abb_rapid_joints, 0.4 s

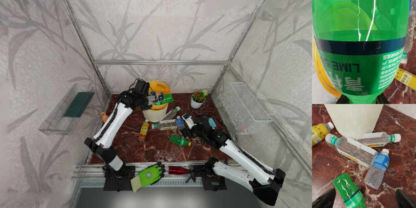R joints 37 53 49 -39 7 -1, 238 -146 206, 64 35 -68, 56 -82 10, 83. L joints -31 93 112 -69 -1 55, 344 95 340, 57 -33 -75, -82 -17 -54, 29. Camera -122 68 888, 64 -1 -77, -1 -100 1
T_ROB_R: MoveAbsJ [37.4,53.1,48.7,-39.0,6.9,-1.3], vmax, fine, tool0;
T_ROB_R: g_MoveTo 83.1;
T_ROB_L: MoveAbsJ [-31.2,93.1,112.4,-68.7,-0.6,55.2], vmax, fine, tool0;
T_ROB_L: g_MoveTo 29.4;

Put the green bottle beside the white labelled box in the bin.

T_ROB_R: MoveAbsJ [33.3,61.1,42.8,-35.5,7.0,15.1], vmax, fine, tool0;
T_ROB_R: g_MoveTo 83.4;
T_ROB_L: MoveAbsJ [-24.4,102.8,126.0,-69.8,-0.2,60.1], vmax, fine, tool0;
T_ROB_L: g_MoveTo 25.2;
